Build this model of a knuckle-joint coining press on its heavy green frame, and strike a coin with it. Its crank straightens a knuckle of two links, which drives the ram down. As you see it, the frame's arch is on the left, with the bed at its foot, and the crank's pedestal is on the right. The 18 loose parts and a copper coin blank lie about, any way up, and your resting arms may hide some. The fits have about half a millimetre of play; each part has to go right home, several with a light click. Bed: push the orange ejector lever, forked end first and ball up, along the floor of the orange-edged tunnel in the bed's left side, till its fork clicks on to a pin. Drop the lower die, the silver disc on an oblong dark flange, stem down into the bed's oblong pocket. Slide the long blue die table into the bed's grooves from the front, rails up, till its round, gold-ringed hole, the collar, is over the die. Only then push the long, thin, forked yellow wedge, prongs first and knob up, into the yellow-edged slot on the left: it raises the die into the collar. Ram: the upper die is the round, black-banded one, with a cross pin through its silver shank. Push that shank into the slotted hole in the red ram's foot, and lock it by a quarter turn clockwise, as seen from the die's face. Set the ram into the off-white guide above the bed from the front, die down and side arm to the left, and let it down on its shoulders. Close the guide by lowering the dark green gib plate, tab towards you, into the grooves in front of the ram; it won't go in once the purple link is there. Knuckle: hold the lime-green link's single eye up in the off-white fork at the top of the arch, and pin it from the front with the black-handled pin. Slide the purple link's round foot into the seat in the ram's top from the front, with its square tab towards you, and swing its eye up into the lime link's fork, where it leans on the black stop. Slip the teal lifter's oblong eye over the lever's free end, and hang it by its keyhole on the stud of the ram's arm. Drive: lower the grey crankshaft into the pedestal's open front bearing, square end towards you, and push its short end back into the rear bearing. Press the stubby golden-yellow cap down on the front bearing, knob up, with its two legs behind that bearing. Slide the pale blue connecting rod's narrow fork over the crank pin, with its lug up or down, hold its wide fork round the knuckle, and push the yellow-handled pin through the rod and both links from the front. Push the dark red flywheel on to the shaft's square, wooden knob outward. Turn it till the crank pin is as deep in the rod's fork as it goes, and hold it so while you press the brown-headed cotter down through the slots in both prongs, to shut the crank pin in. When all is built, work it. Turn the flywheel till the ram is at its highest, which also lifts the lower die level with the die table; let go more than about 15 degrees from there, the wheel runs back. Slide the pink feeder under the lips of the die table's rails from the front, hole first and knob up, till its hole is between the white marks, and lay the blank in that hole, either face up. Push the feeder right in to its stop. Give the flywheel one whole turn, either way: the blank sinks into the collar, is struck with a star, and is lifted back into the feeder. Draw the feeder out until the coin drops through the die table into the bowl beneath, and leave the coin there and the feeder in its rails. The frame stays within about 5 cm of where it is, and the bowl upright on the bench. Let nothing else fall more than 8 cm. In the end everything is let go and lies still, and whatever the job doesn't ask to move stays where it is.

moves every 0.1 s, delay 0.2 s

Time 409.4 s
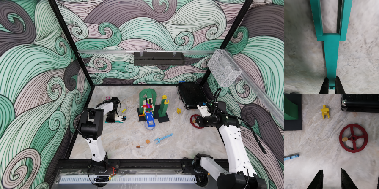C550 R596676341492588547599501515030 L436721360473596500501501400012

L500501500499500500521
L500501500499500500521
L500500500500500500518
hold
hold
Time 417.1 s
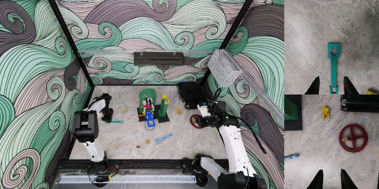C550 R596676341492588547599501515030 L437713359500600498501502600039

L496498503
L496498503
L497498502
L498498502
L499498502
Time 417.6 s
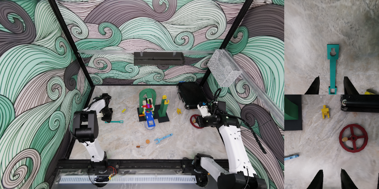C550 R596676341492588547599501515030 L436713359500600499499501600039

L499498501
L499498501
L499498501
L500498501
L500498501
L500498501
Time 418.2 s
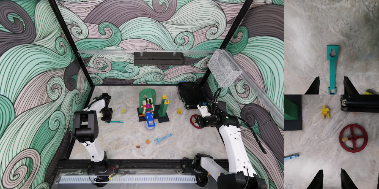C550 R596676341492588547599501515030 L436712359499600500499500600039

L500498501
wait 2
L502504501
L504510501
L504515501
L504519499
L503520496
L503521495497501500500
L503522494496501500500
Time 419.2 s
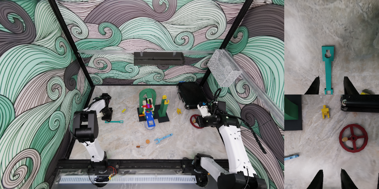C550 R596676341492588547599501515030 L436714361499600503498497600039

L503521493496501500500
L503520493496501500500
L503519493496501500500
L503518493496501500500
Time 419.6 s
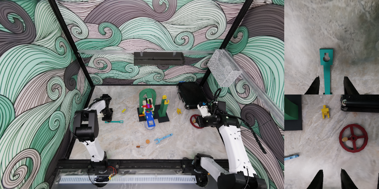C550 R596676341492588547599501515030 L436716361499600504498496600039

L503518492496501500500
L503516492495501500500
L504515492495501500500
L504514492495501500500
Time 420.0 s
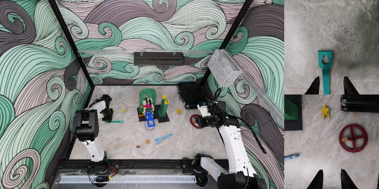C550 R596676341492588547599501515030 L436718362499600504498496600039

L504512492496501500500
L503512493496501500500
L503512492496501500500
L503511493496501500500
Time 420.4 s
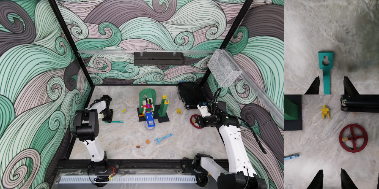C550 R596676341492588547599501515030 L436718362499600503498497600039

L502507494
L501503498
hold
hold
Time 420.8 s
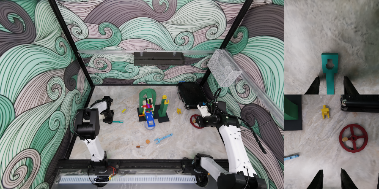C550 R596676341492588547599501515030 L437721360499600500499500600039

hold
L500500499500500500461
L500500499500500500461
L500500500500500500482
L500499500500500500490
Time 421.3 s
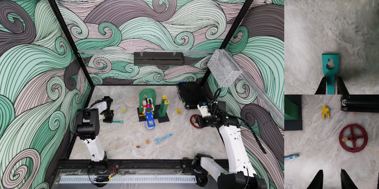C550 R596676341492588547599501515030 L437721360499600500499500600012

L500499500500500500490
L500499500500500500490
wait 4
L500497500
L500495500
L500491500
L500487500
L501474503503502497490
L502462508507504494490
L505461513513507490490
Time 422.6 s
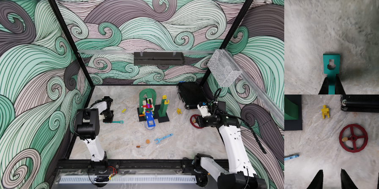C550 R596676341492588547599501515030 L437721359499600498499502600012

L509465516517511486490
L511475517519514485490
L514483519521516485490
L516486521523518486490
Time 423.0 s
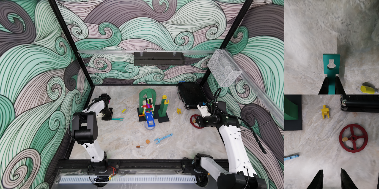C550 R596676341492588547599501515030 L438711362508599510505489599012

L516484525525518487490
L516481529528518489490
L516479530529518490490
L517478530530519491490
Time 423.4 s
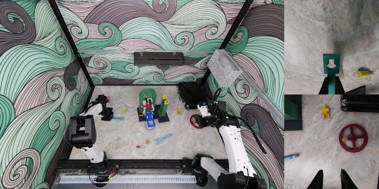C550 R596676341492588547599501515030 L442711364521595523517473595012

L517475531531519492490
L518474531532519493490
L521471531533520494490
L521469530534520495490
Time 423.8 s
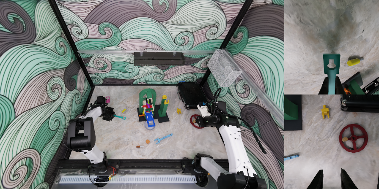C550 R596676341492588547599501515030 L447710369533587537528453584012

L523467529534520496490
L523465528534519497490
L524464526535519497490
L525464524534519498490
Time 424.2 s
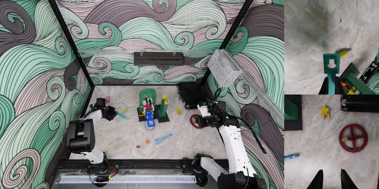C550 R596676341492588547599501515030 L451708373542576549537436567012

L524463522533518498490
L523462520532517499490
L522462518532517499490
L521463515531516500490
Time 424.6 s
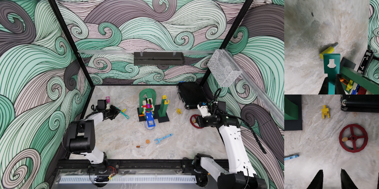C550 R596676341492588547599501515030 L457705377550565558544424548012

L521463514531516500490
L521463512531515500490
L521464511531515500490
L520465509531515501490
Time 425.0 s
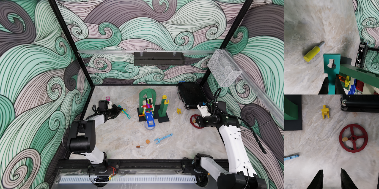C550 R596676341492588547599501515030 L462702379557554562548417529012

L519465508531515501490
L518467506530514501490
L518469504529513501490
L517472502527513501490
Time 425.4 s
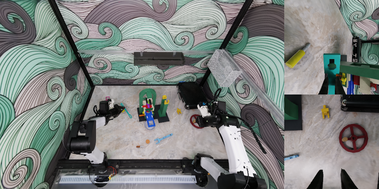C550 R596676341492588547599501515030 L466698379562543566550414508012

L516472502527512502490
L514472501526512502490
L513473500526511502490
L513473499526511502490
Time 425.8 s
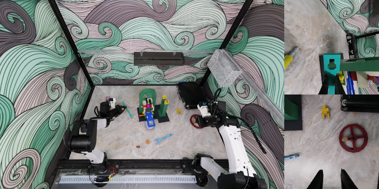C550 R596676341492588547599501515030 L469695379567534566551415492012

L513475497525511502490
L511476498522510502490
L510475498522509502490
L510476497522509502490
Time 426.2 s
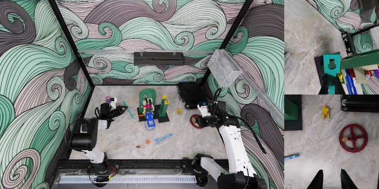C550 R596676341492588547599501515030 L471694378570527566552417478012

L510478496520509502490
L508480497517508501490
L506481499515506501490
L505482499513505501490
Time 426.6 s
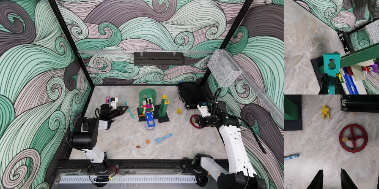C550 R596676341492588547599501515030 L473692378573522565552420469012

L505484499512505501490
L505484499511505501490
L504486499510504501490
L503489499507503500490
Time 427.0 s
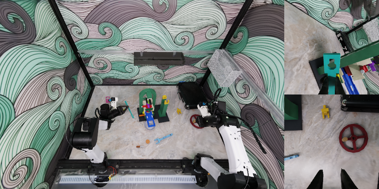C550 R596676341492588547599501515030 L473690378574519565551422464012

L502492500505502500490
L501496500
hold
hold
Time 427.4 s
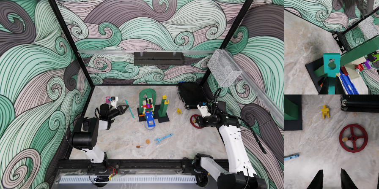C550 R596676341492588547599501515030 L474688378576515563550425458012

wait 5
L501500499503501501490
L503499496506502501490
L505498494510504502490
L506495492512505503490
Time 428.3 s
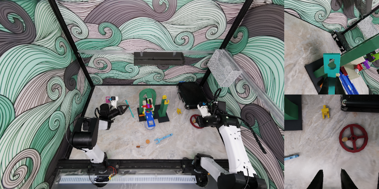C550 R596676341492588547599501515030 L474688377576514563550426456012

L507492493515506503490
L507490493516507503490
L508492492517508504490
L508492491518508504490
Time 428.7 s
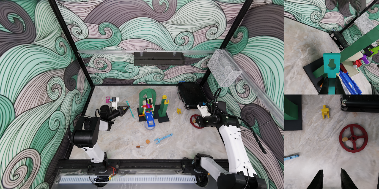C550 R596676341492588547599501515030 L476687376579510561550432446012

L509493490519509505490
L509493490519509505490
L509494491519509505490
L508494492518509505490
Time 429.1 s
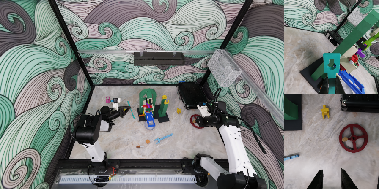C550 R596676341492588547599501515030 L479687374583504555548443433012

L507496493516509505490
L507496494516508505490
L507495497515508505490
L506495499514507504490
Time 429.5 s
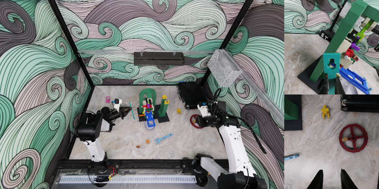C550 R596676341492588547599501515030 L481687371587501549544455422012

L506495500513507504490
L505496500512506504490
L505497500510506503490
L504498500510505503490
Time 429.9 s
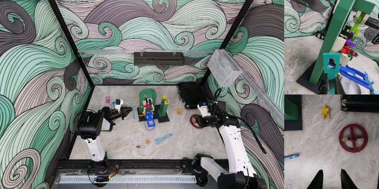C550 R596676341492588547599501515030 L482687371590500543540465415012

L504499501508505502490
L504499501508504502490
L504498502508504502490
L503498502508504502490
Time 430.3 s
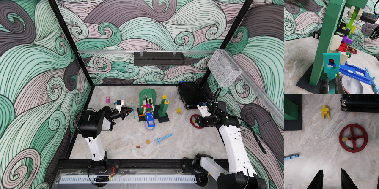C550 R596676341492588547599501515030 L484688370592499538537472411012

L503498502508504502490
L503499502507504502490
L504500502507505502490
L504500502507505502490
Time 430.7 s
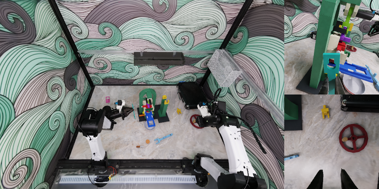C550 R596676341492588547599501515030 L485688370594499535534478408012

L504501502507505502490
L504501501507504502490
L504501502507504502490
L504501502506504502490
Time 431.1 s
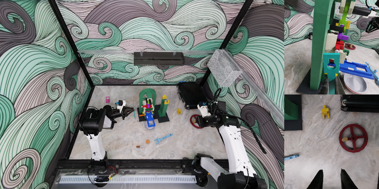C550 R596676341492588547599501515030 L486689370595499530530484406012

L504501503506504502490
L504502503506505502490
L505505502505505502490
L506506502504505502490
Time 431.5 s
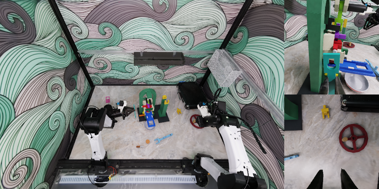C550 R596676341492588547599501515030 L487689370597499526526491404012

L507506502504504502490
L507506503504504501490
L505505504502503501490
L505505504
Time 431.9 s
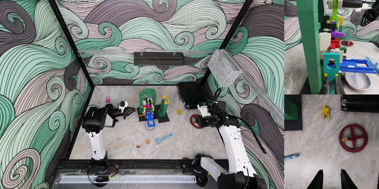C550 R596676341492588547599501515030 L489690371598499521521497402012

L506503503501502501490
L508504504
L508505504500501501490
L504505504
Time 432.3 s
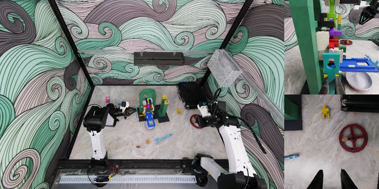C550 R596676341492588547599501515030 L491691371598499519519500402012

L501504505
L500503505
L500503505
L500503505
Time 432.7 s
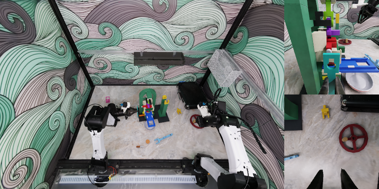C550 R596676341492588547599501515030 L492692370598499518518502402012

L500502504
L499502503
L499501502
hold
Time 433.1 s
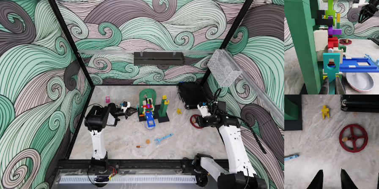C550 R596676341492588547599501515030 L492692371598500518518500402012

hold
hold
hold
hold
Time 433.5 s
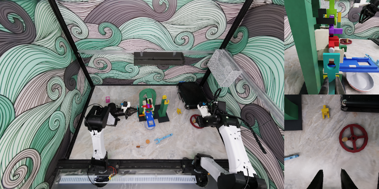C550 R596676341492588547599501515030 L492692372598500518518499402012

L501500501
L504501501
L505501502501500499490
L507501501
L506499500
L504497499
L502495499
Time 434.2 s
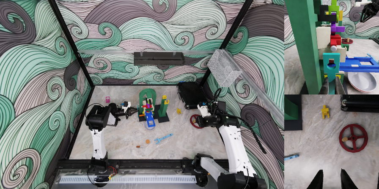C550 R596676341492588547599501515030 L494694372598500519519499402012

L502496499
L502496499
L502497499
L502497499
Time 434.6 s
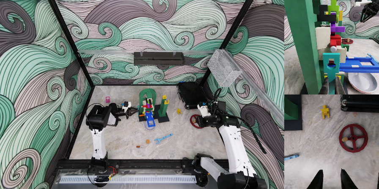C550 R596676341492588547599501515030 L494694372598500519519500402012

L501498499
hold
hold
hold
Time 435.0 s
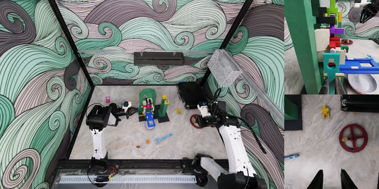C550 R596676341492588547599501515030 L494693372598499518518500402012

hold
L501501500
L502501500
L503500500
L504500500
L504500501
L503500501
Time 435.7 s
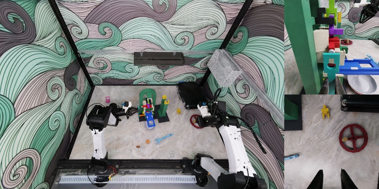C550 R596676341492588547599501515030 L495693372598499518518500402012

L503500502
L503501502
L502501502
L501501501
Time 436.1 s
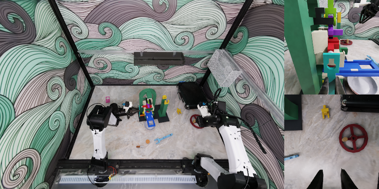C550 R596676341492588547599501515030 L496693372598499518518501402012

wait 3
L502501501
L504501501
L505501502
L506501502
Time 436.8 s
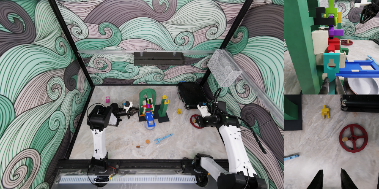C550 R596676341492588547599501515030 L497693372598499518518500402012

L504500501
L503499501
L502497501
L501495501
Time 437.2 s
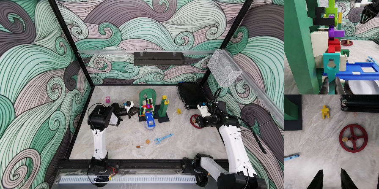C550 R596676341492588547599501515030 L498693373598499518518500402012

L502495500
L502495500
L502494500
L501494500
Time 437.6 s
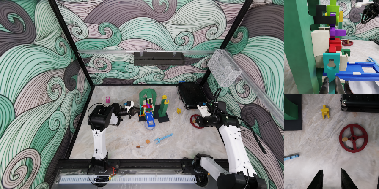C550 R596676341492588547599501515030 L499693373598499518518499402012

L500494500
L500494500
L500494500
L500494500
L500494499
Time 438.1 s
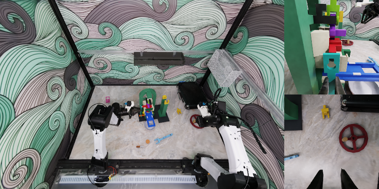C550 R596676341492588547599501515030 L499693373598500518518498402012

L500494499
L500495499
L500498499
hold
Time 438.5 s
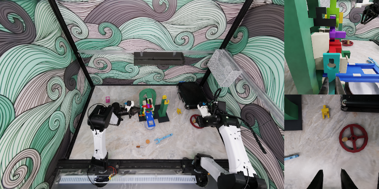C550 R596676341492588547599501515030 L499692373598499518518499402012

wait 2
L501501500
L503500500
L504500500
L504500501
L504500502
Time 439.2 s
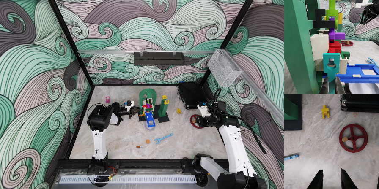C550 R596676341492588547599501515030 L500692373598499518518500402012

L504500502
L505500502
L505500502
L504501501
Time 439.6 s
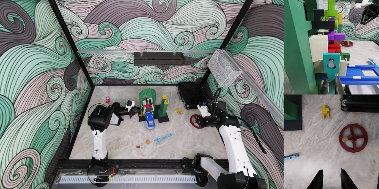C550 R596676341492588547599501515030 L501691373598499518518500402012

L504501501
L503501501
L502501501
hold
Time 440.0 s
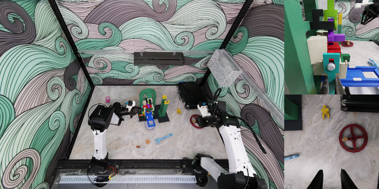C550 R596676341492588547599501515030 L502691373598499518518500402012

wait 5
L500502501
L498503502
L498504502
L498505502
L498507502
L498508502
L497509502
L497510502
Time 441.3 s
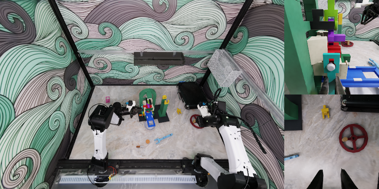C550 R596676341492588547599501515030 L502691373598499518518501402012

L497511502
L497512501497499501490
L497513501496499501490
L497513501496499501490
